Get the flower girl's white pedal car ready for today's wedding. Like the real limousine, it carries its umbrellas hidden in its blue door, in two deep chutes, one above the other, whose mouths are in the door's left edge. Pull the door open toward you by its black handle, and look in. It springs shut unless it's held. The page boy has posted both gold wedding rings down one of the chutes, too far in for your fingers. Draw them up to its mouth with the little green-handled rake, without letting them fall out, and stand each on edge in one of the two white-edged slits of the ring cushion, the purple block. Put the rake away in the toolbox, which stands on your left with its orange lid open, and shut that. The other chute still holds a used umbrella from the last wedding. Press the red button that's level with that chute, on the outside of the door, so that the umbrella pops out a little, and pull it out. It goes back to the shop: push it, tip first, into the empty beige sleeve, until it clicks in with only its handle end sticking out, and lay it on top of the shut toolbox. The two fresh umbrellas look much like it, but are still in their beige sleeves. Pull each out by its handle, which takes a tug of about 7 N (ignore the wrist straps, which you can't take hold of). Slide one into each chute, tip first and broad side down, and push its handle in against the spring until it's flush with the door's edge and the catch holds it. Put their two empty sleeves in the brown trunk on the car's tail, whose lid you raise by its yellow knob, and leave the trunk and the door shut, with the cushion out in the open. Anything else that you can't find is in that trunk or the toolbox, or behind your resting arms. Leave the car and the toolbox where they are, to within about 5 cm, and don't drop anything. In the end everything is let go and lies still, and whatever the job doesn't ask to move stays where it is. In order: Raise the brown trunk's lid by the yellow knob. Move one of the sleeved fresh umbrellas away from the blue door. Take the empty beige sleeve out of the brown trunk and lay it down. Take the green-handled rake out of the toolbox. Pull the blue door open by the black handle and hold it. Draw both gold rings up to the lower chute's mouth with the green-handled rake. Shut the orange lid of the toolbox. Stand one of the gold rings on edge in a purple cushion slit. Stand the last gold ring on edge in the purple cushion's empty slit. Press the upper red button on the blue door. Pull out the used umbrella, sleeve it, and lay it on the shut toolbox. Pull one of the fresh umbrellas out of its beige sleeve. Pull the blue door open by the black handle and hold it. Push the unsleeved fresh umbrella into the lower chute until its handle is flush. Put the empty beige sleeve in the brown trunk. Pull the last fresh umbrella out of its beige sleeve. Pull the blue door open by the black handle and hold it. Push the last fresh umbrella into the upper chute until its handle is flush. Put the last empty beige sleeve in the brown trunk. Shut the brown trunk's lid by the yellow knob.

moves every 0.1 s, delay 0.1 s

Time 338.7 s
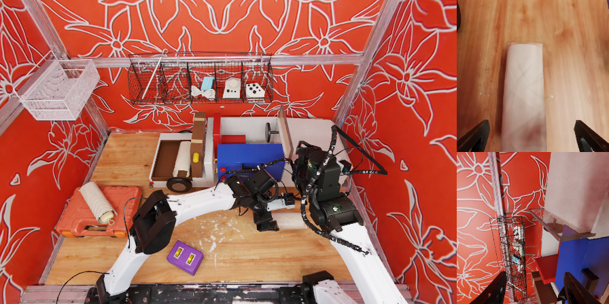C550 R556636364501528596501596472062 L543700338560580498501496400087

R495501501 L506492509504500497500
R495501501 L506492509504500497500
R495501501 L505493509504500498500
R496502501 L504493508504500498500
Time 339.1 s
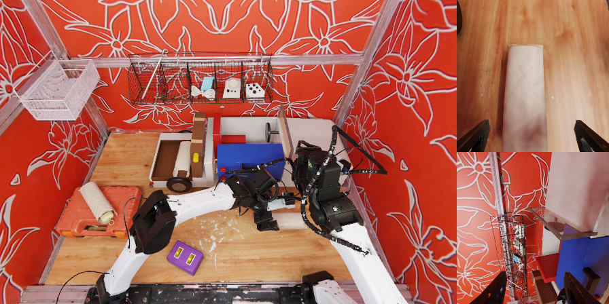C550 R555636364499527596501596473062 L543700338560580498501497400087

R498503500 L504493508504500498500
R499504500 L504494508503501498500
R499504500 L504494507503501498500
R499504500 L504494507503501498500
R500504500 L504495507503500498500
R500504500 L504495507503501498500
R500504500 L503495507503501498500
R500504500 L503495507503501498500
R500504500 L503495506503500498500
R500504500 L503495506503500498500
R500504500 L503495506503500498500
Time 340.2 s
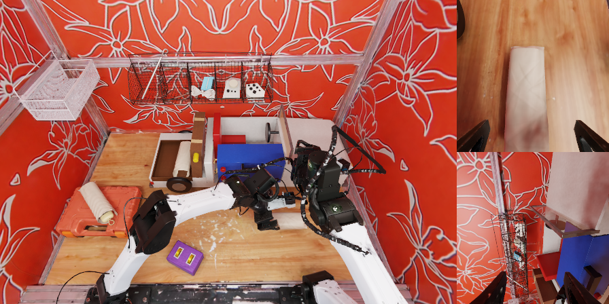C550 R555636364498527596501596473062 L544699339561579499501498400087

R500502500 L502496506
L502496506
L502496506
L502496505
L501496505
L502496505
L502496506
L501496505
L501496506
L501496505
L502496505
L508508511504500498500
L515521517505499497500
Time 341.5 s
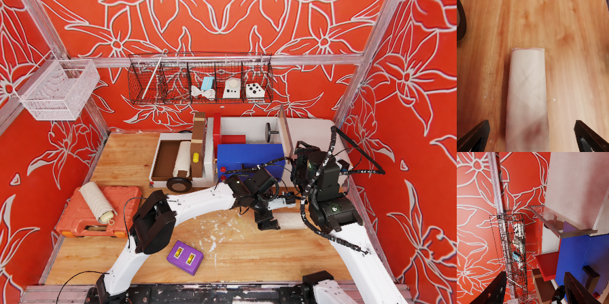C550 R555637364498528596500596472062 L544699339562579500501498400087

L516523518505499497500
L511531513503499500500
L506526507502500501500
L505520504
